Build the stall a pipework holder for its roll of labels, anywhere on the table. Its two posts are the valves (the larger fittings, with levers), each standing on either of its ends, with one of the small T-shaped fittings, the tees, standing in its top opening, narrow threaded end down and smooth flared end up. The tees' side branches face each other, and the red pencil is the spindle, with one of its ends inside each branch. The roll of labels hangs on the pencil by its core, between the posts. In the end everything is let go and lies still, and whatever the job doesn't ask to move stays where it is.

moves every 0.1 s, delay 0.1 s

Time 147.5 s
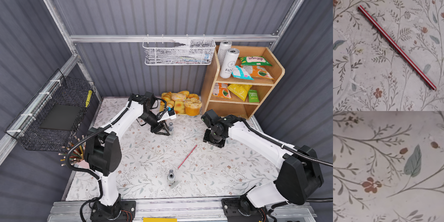C550 R565672341508597522592501462050 L504655344564574481511467406034

R549481519507473499500 L515495490498476527500
R546480519507473500500 L517497493501475526500
R544479521508473501500 L520500499504474524500
R542476523510473502500 L523503503507473522500
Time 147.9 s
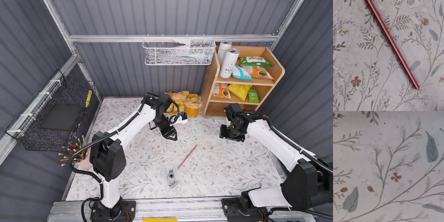C550 R582669345507596526597499475050 L511656338548587485532468411034

R541471528512473502500 L526512509509471520500
R541469530514473502500 L528522513510471519500
R543470531513475501500 L533529517511472517500
R545475529511477501500 L537530519514473514500
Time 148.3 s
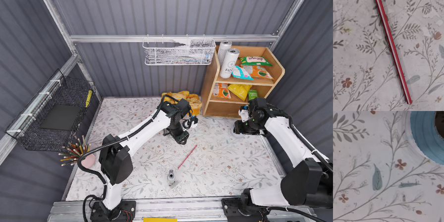C550 R602661351502594534600500493050 L522662334528596498556482419034

R541479526509480501500 L537526518515477509500
R536481522508484502500 L536522517515481506500
R521484516507485503500 L527513518514483503500
R511487512506487503500 L520507520513485502500
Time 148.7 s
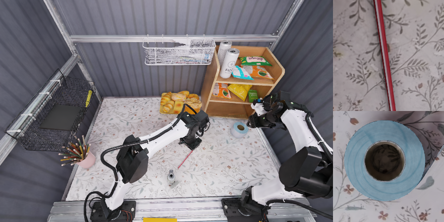C550 R619656358499592539600500503050 L534672334517598509568495427034

R499490508505489503500 L510500518510489500500
R494492506505491503500 L505496518509491499500
R493493505505494503500 L503495515507494499500
R494493505504495503500 L503495513506495499500
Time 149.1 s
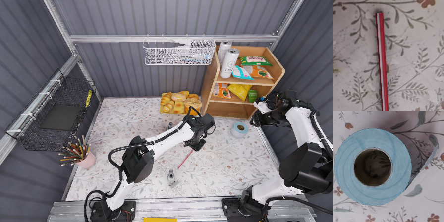C550 R620655359496592539600500509050 L536674335516598514572498431034

R494493505504496503500 L503495512506496499500
R495494505504496503500 L503495512506496499500
R496494505504497502500 L503496510505497499500
R498496504503498501500 L502497507504498500500
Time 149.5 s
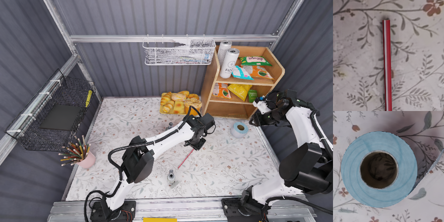C550 R619655359493591540599502512050 L536673337516597518574500433034

R500496503 L501499504
R501496503
R502497502
R502498502
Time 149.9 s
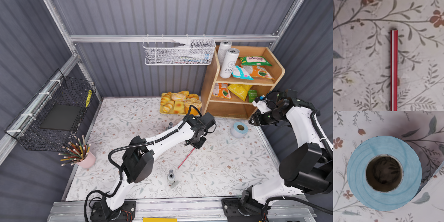C550 R618654360492591541599503514050 L536672338516597520575502434034

R501499501
hold
hold
hold
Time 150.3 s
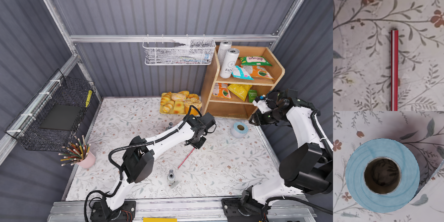C550 R618654360492590542599502513050 L536672338515597520575502434034

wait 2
R498502498498498499500 L500501499
R497504498496496498500 L501502500498501500500
R494509497492491496500 L502505500497501501500
R492515497487486495500 L503508500496501502500
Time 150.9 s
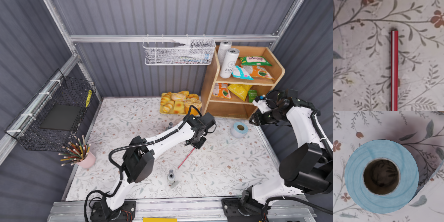C550 R619653360493590542599501516050 L537673339515597520575502434034

R488523499482482493500 L502511499495501503500
R486528498479479492500 L501512498494501504500
R486529496477478492500 L500512498494501504500
R486527495477478491500 L500512498493501505500
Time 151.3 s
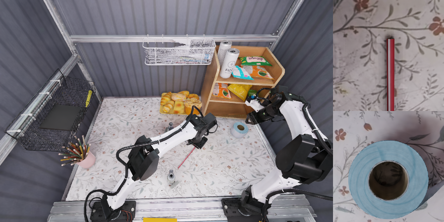C550 R614659364492596528594498534050 L539676340513598517575502434034

R488526495478479491500 L500513498493500504500
R488526495479480491500 L500514499493500504500
R491529494482483492500 L497520498494500504500
R494533493484486493500 L497525498495500503500
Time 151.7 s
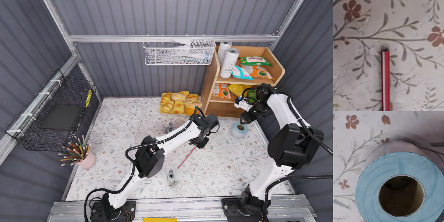C550 R610665367496599513585497552050 L541681341510598514575502433034

R497535488486490495500 L494528497496500502500
R498536487488493497500 L492531496496500502500
R499534486490496498500 L494528497497500502500
R499532488491497499500 L498519500
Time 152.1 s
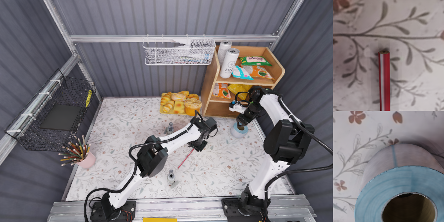C550 R610673366498600506581498558050 L539690339506599511574503433034

R499526490493498499500 L500512502
R498522491493498499500 L498512500
R498518490493498499500 L496510498
R498516489493498499500 L495508498
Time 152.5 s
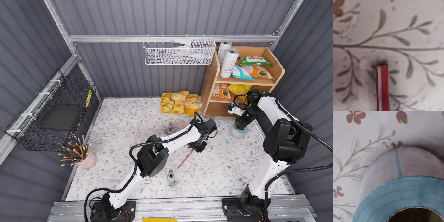C550 R610676367499600507581497559050 L541692340508599512575502433034

R498516488493498499500 L495508497
R497515487492498499500 L495507497497500501500
R498514488492498499500 L494507497497500501500
R498513488492499500500 L495506498
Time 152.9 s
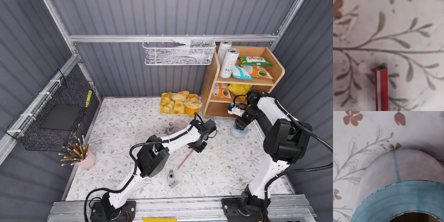C550 R610677366499600507581497559050 L540693340507599511575502433034

R497514489493499500500 L496503499
R498512490494499500500
R498508492496499500500
R499506496
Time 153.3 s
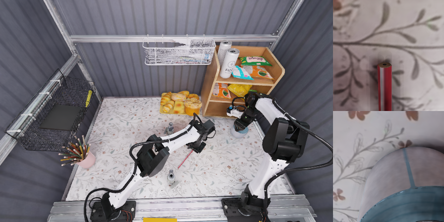C550 R610680365499600502580499560050 L539694340507599510575501434034

R499508497
R499509498
R500510499
R500511500
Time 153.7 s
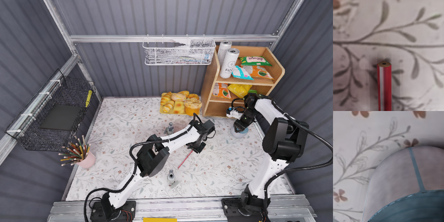C550 R609682364499600501580500560050 L539694339507599510575501433034

R500510500
R500509500
R500507500
R500505500
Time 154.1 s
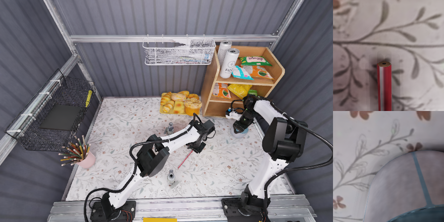C550 R609685364499600501580500560050 L539694339507599510575501433034

R500504500
R500503499
R500503499499500500460
R500503499499500500460
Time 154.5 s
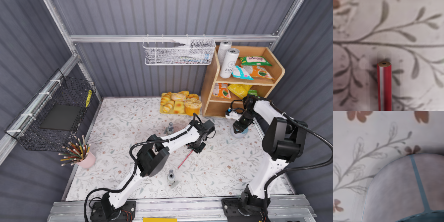C550 R609685364499600501580500560032 L539694339507599510575501433034

R500503500499500500469
R500502500500500500471
R500502500500500500471
R501502500500500500471
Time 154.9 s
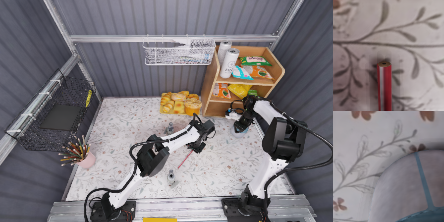C550 R609685363499600500580501560030 L539694339507599510575501433034

R501502500
R501502500
R500502500
R500502500
R500502500
R500502500
R500502500
R500502500
R500502500 L500501500
R500502500 L500502500
R500502500 L500503500
R500502500 L501503501
R500502500 L501503501
R500502500 L501504501
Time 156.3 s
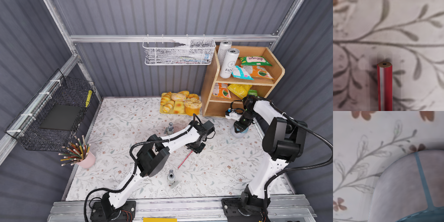C550 R609685363499600500580501560030 L539695339507599510575501433034

R500502500 L501505501
R500502500 L501505501
R500502500 L501505501
R500502500 L500506500
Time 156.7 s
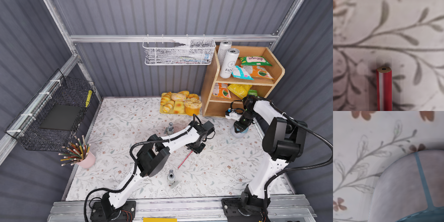C550 R609685363499600500580501560030 L539696339507599510575501433034

R500502500 L500507500
R500502500 L500500500
R500502500
R500502500
R500502500
R500502500
R500502500
R500502500 L501499500500500500466
R500502500 L501499501500500500466
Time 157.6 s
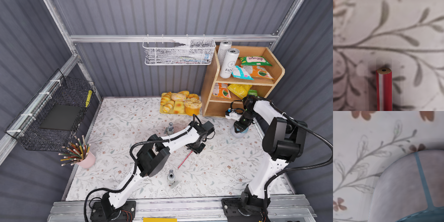C550 R609685363499600500580501560030 L539696339507599510575501433013

R500502500 L501499501500500500487
R500502500 L501499501500500500494
R500502500 L501499501500500500494
L500500501500500500494
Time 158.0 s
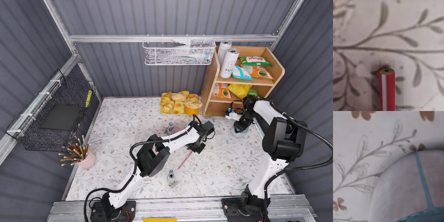C550 R609685363499600500580501560030 L539696340508599510575501433007

R500502500
R500502500 L499502499
R500502500 L499502499
R500502500 L499502499
R500502500 L499502500
R500502500 L499502500
R500502500 L500502500
R500502500 L500502500
R500502500 L500502500
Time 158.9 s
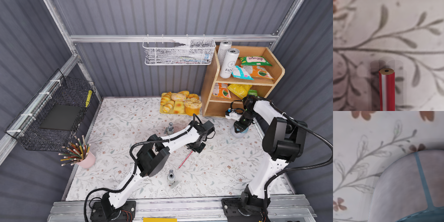C550 R609685363499600500580501560030 L539696340508599510575501433007

R500502500
R500502500
R500502500
R500502500
R500499498499500500490 L499496499
R500496496498500500490 L498494498
R500486498 L494486496
R500477501500500500490 L492478494
